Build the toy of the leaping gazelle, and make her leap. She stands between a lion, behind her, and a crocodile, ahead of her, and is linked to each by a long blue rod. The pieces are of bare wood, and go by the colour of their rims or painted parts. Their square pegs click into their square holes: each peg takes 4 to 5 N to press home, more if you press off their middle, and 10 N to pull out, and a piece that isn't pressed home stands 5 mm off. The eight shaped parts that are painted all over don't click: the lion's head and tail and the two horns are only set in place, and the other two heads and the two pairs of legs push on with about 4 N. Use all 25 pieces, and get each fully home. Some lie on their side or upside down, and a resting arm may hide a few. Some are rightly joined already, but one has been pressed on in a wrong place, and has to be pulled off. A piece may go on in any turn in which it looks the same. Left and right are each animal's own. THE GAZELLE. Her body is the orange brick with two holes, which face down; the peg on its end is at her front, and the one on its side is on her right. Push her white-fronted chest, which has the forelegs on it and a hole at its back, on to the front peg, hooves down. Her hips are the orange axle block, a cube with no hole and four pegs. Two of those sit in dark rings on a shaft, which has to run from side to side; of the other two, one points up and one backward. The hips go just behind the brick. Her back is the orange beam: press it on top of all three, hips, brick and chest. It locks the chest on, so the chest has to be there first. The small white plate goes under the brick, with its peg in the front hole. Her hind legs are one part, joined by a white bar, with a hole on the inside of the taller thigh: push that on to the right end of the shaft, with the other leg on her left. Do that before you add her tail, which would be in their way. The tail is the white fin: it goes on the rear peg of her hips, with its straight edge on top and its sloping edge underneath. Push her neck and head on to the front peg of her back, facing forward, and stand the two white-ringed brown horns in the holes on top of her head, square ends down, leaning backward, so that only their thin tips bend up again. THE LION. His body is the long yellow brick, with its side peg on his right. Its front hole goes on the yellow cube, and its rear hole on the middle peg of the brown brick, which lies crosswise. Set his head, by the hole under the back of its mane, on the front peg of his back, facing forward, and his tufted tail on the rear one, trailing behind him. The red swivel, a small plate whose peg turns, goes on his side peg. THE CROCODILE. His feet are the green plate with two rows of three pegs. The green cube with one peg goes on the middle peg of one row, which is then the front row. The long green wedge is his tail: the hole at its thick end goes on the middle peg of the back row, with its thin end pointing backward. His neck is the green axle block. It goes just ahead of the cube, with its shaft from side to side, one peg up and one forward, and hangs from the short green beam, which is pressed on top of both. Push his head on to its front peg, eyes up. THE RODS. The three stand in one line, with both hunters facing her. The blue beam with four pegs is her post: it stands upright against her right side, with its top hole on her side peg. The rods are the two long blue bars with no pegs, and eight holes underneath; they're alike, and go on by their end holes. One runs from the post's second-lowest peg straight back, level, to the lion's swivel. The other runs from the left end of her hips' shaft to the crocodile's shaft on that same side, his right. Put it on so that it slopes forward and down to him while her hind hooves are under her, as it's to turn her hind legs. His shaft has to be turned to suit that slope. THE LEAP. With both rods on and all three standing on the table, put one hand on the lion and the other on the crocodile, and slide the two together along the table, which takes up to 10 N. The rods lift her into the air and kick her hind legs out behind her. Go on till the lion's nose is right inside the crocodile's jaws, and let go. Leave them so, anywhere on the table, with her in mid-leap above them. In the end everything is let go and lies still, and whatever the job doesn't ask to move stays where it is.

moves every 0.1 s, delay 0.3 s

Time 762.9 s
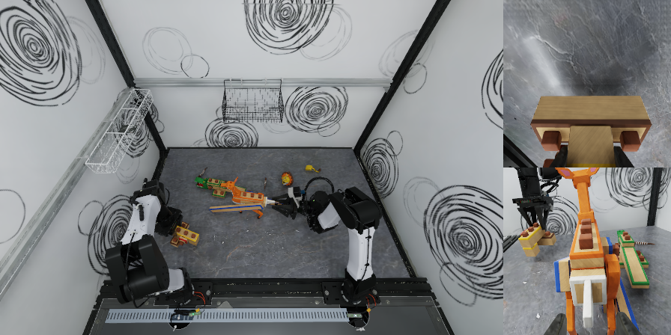C550 R523694363401498514514505599038 L427700335509600497547499588032

L496496511493559503490
L497496511493559502490
L498497511492559501490
L498497511491559500490
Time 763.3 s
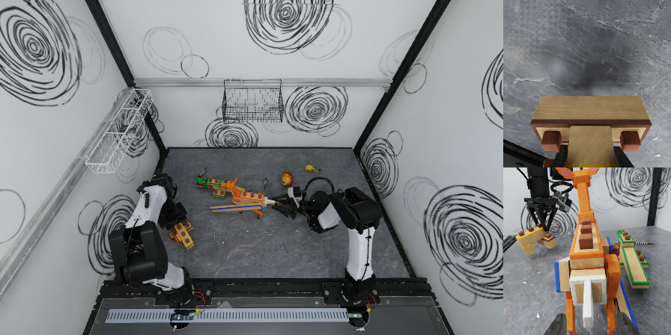C550 R523694363401498514514505599038 L427701339502599489587504549032

L499497512490559500490
L499498512489559500490
L500499513490553500490
L500501514491547500490
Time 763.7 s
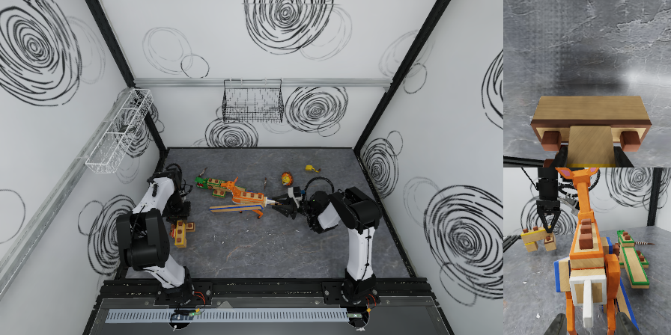C550 R523694363401498514514505599038 L429702344495598483600505495032

L498506511494533500490
L497510508496522500490
L496511503497512501490
L497513499498507501490
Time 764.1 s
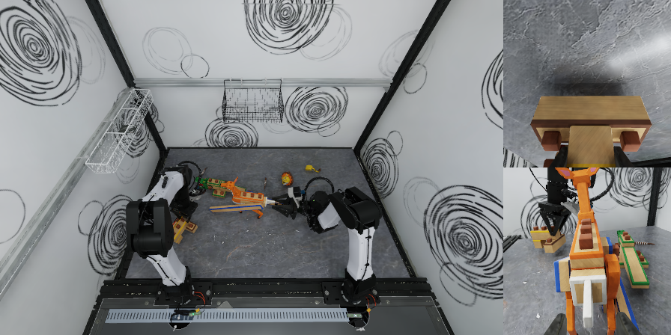C550 R523694363401498514514505599038 L431704348487597479587501450032

L497509497497504501490
L497505497498503501490
L497501500499502501490
L497501500
